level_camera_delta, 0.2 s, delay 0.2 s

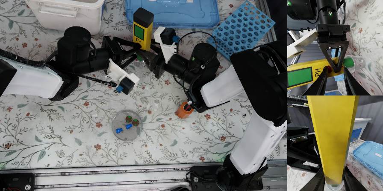R 65 598 371, -82 13 56, 56 2 83, 35. L 41 592 350, 88 25 41, -17 96 -22, 37. Camera 694, 11 93 35, 99 -11 0

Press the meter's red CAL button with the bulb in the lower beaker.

R494484495502496500465 L486499487499497500499
